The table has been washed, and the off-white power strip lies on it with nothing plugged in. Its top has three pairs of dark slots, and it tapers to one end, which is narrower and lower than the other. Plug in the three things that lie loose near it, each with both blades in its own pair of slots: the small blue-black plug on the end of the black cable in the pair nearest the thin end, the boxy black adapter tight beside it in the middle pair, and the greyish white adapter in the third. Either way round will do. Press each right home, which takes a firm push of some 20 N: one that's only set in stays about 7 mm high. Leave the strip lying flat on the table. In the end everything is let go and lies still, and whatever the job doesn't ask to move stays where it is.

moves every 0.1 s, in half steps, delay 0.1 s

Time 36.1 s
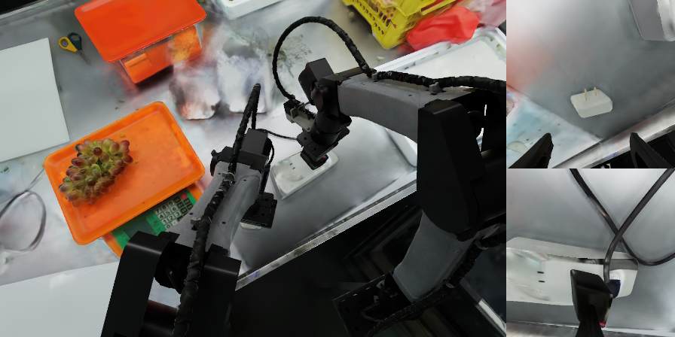C569 R536667323499600499579502562000 L496669284505599490597493477073

R509554489
R509562489
R509568489
R509574489
R509574489
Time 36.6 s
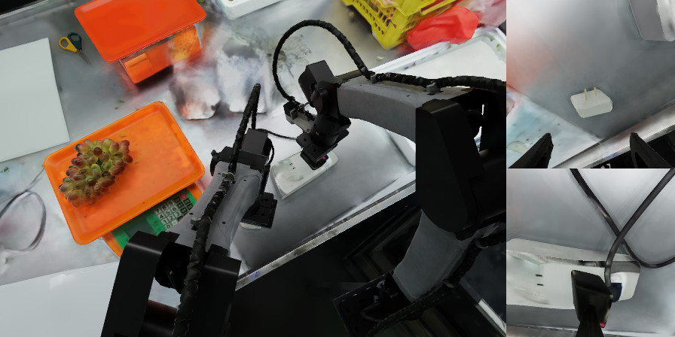C569 R535668323498600499579502562000 L496669284505599490597493477073

R509582489
R509590489
R509596489
R500500500500500500500
R500500500500500500500
R502508496
R501510498
R500498500502500501500 L503522497505504498500
R500484500504500502500 L507546494512506497500
R500460500509500504500 L509562495513506495500
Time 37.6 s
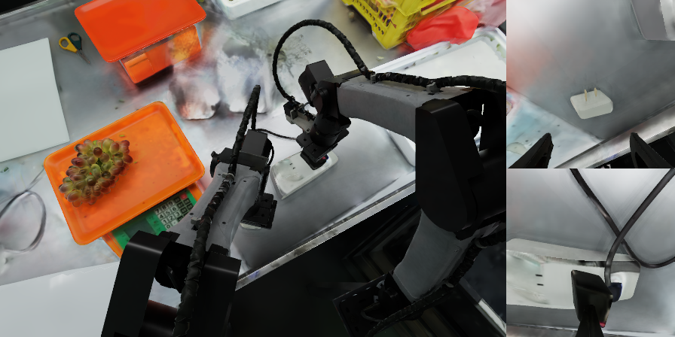C569 R535668323498600499579502562000 L495671283505599490597493477073

R499436502513500506500 L511564509515506496500
R498416484523478501500 L513550525518504495500
R497410466532456497500 L511540529515504496500
R500428454530448491500 L509522524512504497500
R498446460526448490500 L508512521510504498500
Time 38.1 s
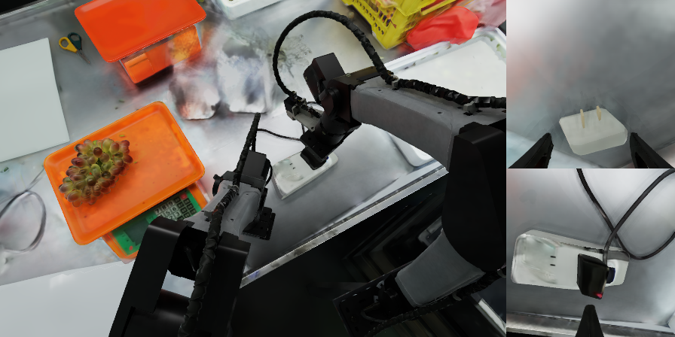C569 R535655319496599510569495572000 L496683281505600493597493476073

R504472482519466491500 L507504514507504499500
R508488492511482494500 L507502514507504499500
R508494501509492495500 L507502514507504499500
R505494502508496497500 L505502513505504498500
R504494502507496499500 L505502513505504498500
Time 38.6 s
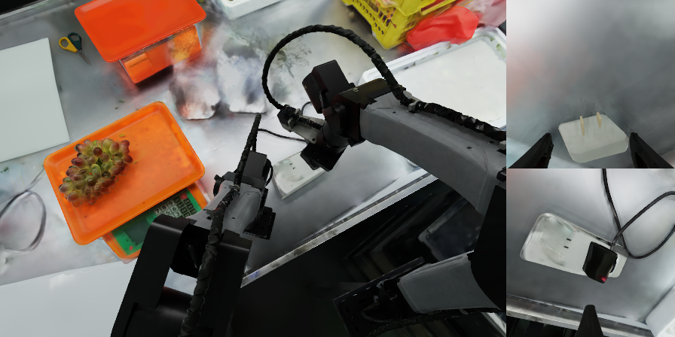C569 R535653317498599515558489581000 L496683281505600493597493475073

R504494502507498499500 L505502513505504498500
R502492501506498501500 L505502513505502498500
R501492503 L506502511505502498500
R499494502 L506502511505502498500
L504502511
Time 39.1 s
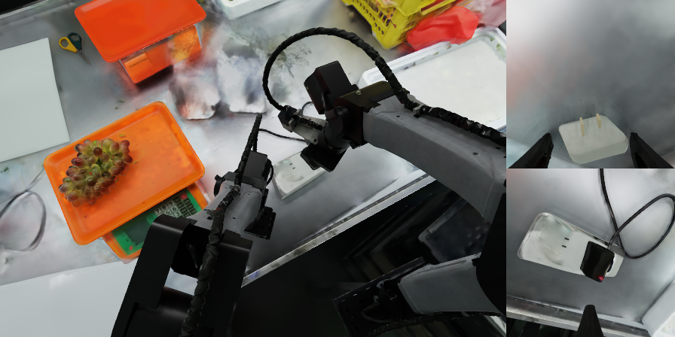C569 R535652317497598518557487581000 L496683282505600495596494474073

L503502508
hold
hold
hold
L503502499499500497495
L503502499499500497495
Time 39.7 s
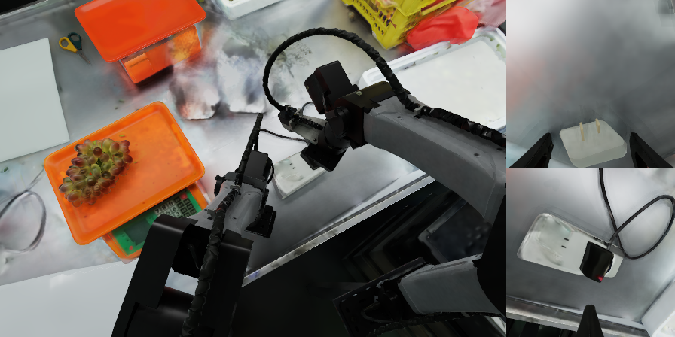C569 R535652317497598518557487581000 L496683283505600496596494473072

L502502496499498497490
L501502494496498498490
L500502491496498498490
L500500489495498498490
L499500487495498498490
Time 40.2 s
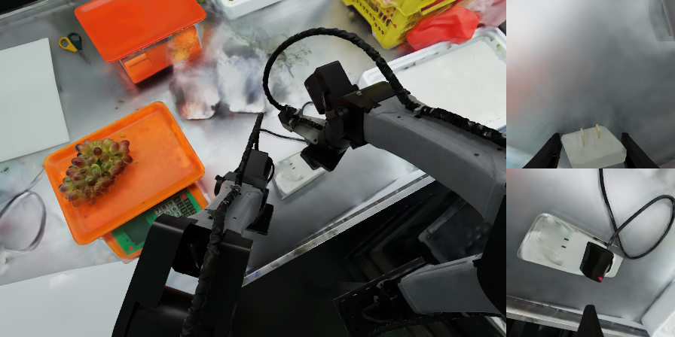C569 R535652317497598518557487581000 L496683285505600499596495473056

L499500487495498498490
L501500487495498498495
L501500487495500498495
L501500487495500498495
L501500487495500498505
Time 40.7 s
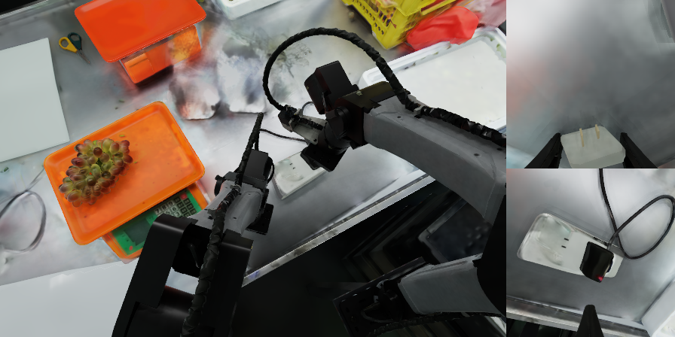C569 R535652317497598518557487581000 L497683285505600499596494473055

L501500487495500498500
L501500487495500498500
L501500487494500499500
L501500487495500498500
L501500487495498498500
L499500487495498498500
R523478468503494497500 L503484488493496497500
R543456436506486496500 L507466488489492495500
R557438409513476495514 L513434490485486494500
R560432402516468494506 L514404497484480493500
R542452414521452487512 L526388505475464487500
R523470427523436482507 L536380503464448482500
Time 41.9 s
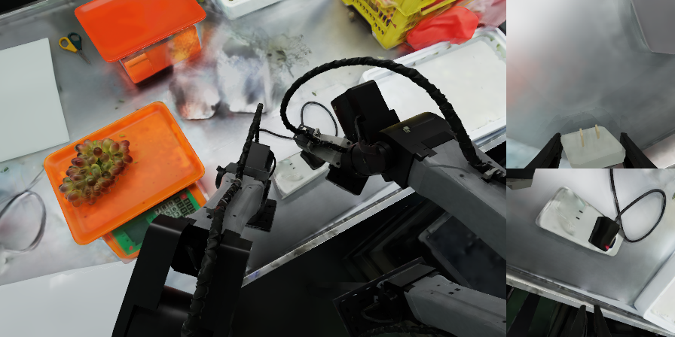C569 R543640301495596529545477586008 L500676286512599492597487479055

R497486446527426477520 L545388498455438478500
R480490461530418476513 L543408486444430478500
R472490475534418478519 L538432473435428478500
R468486484537418479513 L539440467429426478500
R464482487541418481520 L542432473432426477500
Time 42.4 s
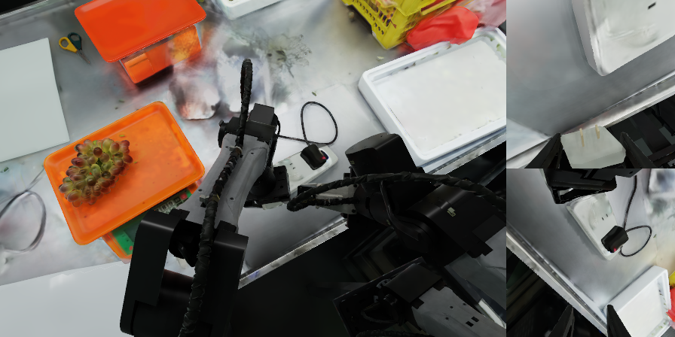C569 R541638291488590541500459591035 L510662291532593480595471514055

R462480488543418482514 L548422484434426476500
R462480488543418482511 L551418489437426475500
R459480489545418482500 L552420492435426474500
R459480489542424484500 L547424492438430477500
R459480489540428485500 L544428495442436479500
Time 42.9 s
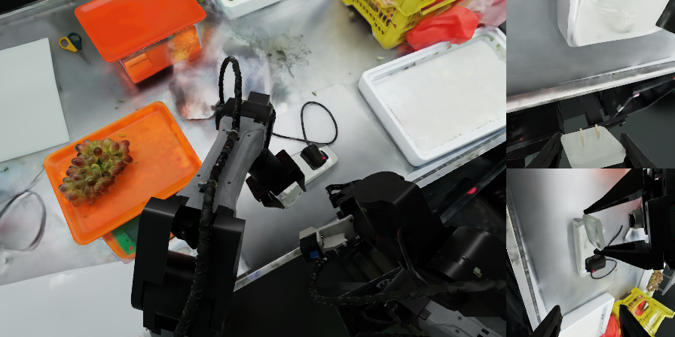C569 R534635286470579554449439561055 L521652291559575471571469563055

R466480494529444489500 L532440497453450484500
R471486496521458492500 L522448499462460488500
R478490499515474496500 L512458499475474491500
R482492501509484500500 L503466497483482495500
R485492504505492502500 L498470495487488499500
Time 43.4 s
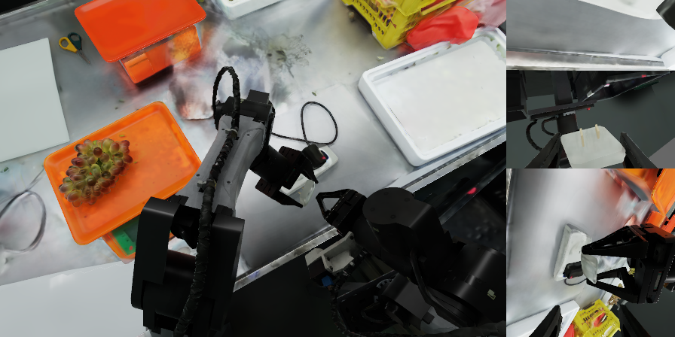C569 R531633284461574555433437538055 L527647292571564472554477581055

R488490508503496503500 L494474493489492500500
R489490506503496503500 L492476492491494500500
R489492506 L492476492491494500500
R489492506 L492476492493494501500
R491494505 L494478493496496500500
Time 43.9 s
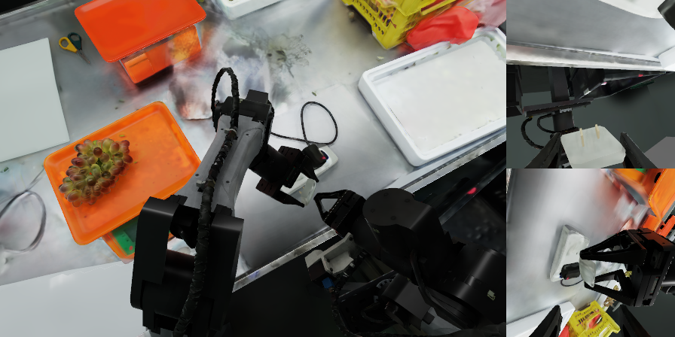C569 R530633284460573555432436536055 L527647292572563471551479583055

R495496502 L497480497
R497494501 L499482497
R499496502 L500486500
R502496501 L499490502
hold
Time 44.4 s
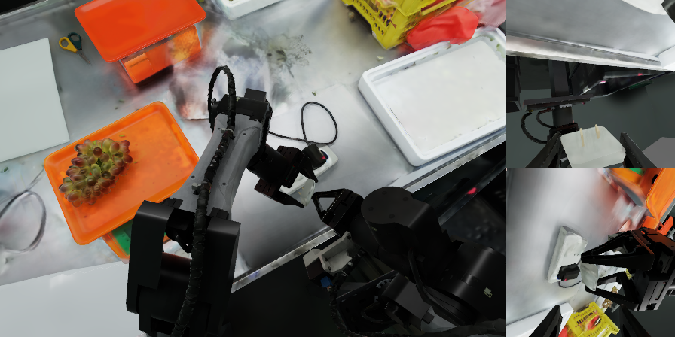C569 R529632284459573555432436535055 L526644291572563471550481584055

hold
hold
hold
hold
hold
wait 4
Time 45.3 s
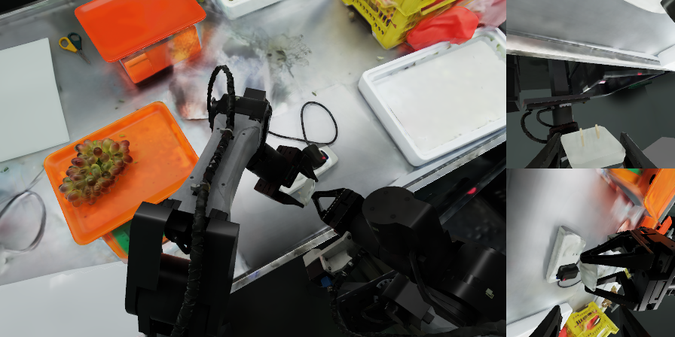C569 R529632284459572555432435535055 L526644291572563471550481584055

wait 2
R489516510
R480530522
R471544531
R470554535501500498500
R473546532
R476530529
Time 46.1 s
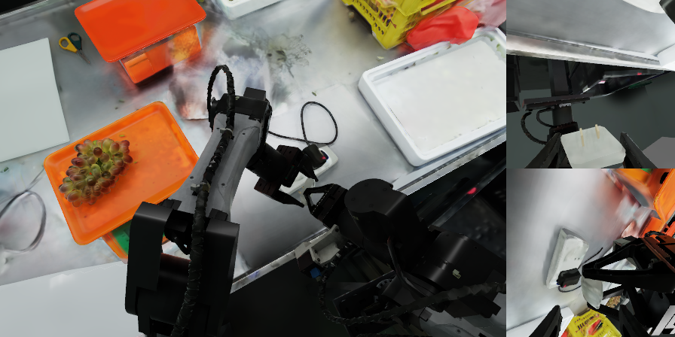C569 R526638288461575554431438536055 L526644291573563471550480584055

R482518521505500504500
R487514514
R493514506
R497516501
R501518498
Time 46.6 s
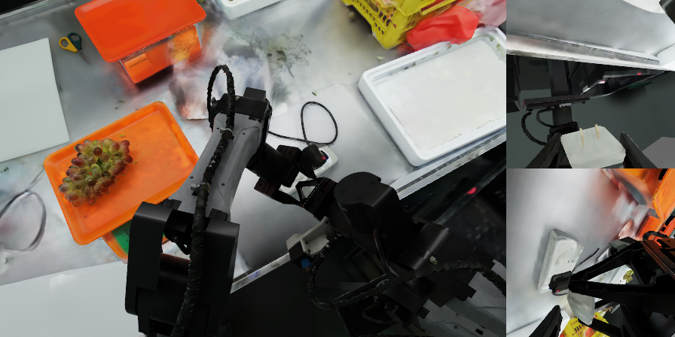C569 R523639291459572556432435535055 L526644291573563471550480584055

R501520498
R502522496
R502518496
R501510498500500500494
R500502500500500500494
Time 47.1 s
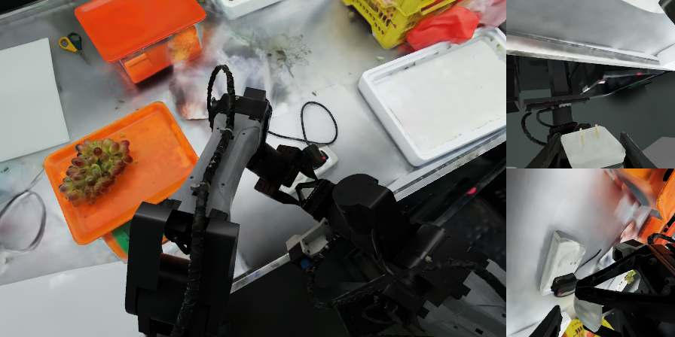C569 R523641291460573555432436535054 L526644291573563472550480584055

R500500500500500500488
R500500500500500500488
R500500500500500500488
R500500500500500500488
R500500500500500500488
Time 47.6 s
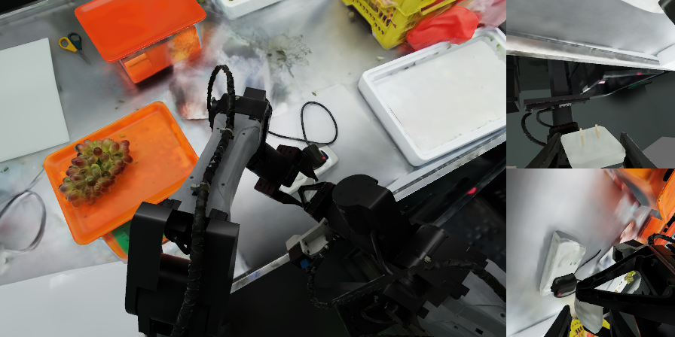C569 R523641291460573555432436535033 L526644291573563472550480584055

R500500500500500500488
R500500500500500500488
R500500500500500500488
R500500500500500500488
R500500500500500500494
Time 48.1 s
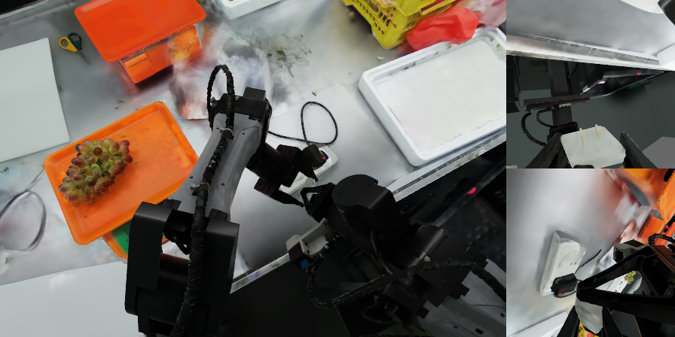C569 R523641291460573555432436535022 L526644291573563472550480584055

R500500500500500500494
R500500500500500500494
R500500500500500500504
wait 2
L501502498499500502522
L501502498499500502522
